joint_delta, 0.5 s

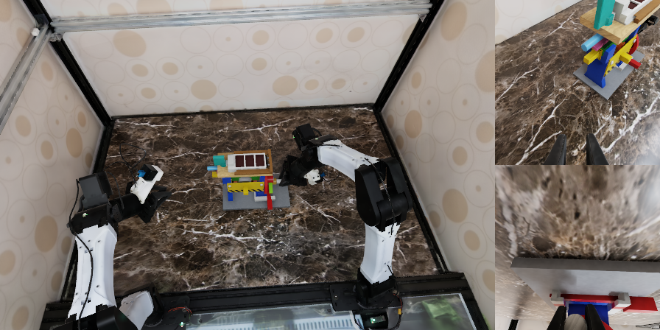R joints 18 116 82 -44 -25 111, 377 -110 46, 4 46 -88, -100 3 -3, 15. L joints 16 62 47 -40 50 48, 278 253 201, 57 -63 -53, -74 -67 0, 19. Camera -113 46 927, 54 -4 -84, -7 -100 0

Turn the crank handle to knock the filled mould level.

R513477451454476501498 L500500500500500500501
